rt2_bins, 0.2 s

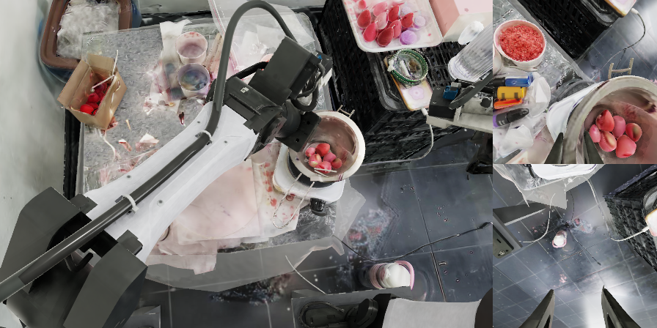R 240 -367 231, -1 1 -100, 88 -48 -2, 44. L 351 -152 113, 20 -54 -82, -70 -67 27, 17. Camera 118 1 682, 28 -8 -96, -10 -99 5

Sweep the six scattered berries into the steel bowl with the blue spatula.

0 128 128 128 128 128 128 127 130 126 130 126 126 130 253
